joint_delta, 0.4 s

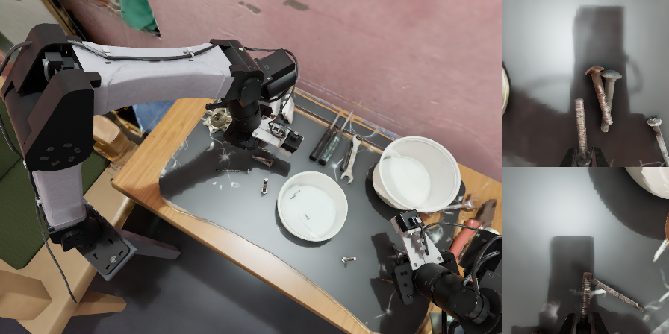R joints 7 102 64 -35 -8 -47, 369 -230 36, 27 19 -94, 81 -58 11, 12. L joints -19 118 90 -57 8 58, 381 162 33, 2 -15 -99, -97 -23 1, 13. Camera 165 -11 619, 27 22 -94, 64 -77 0

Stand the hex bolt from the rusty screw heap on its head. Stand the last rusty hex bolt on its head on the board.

R529398459469576687493 L543370346530497448494
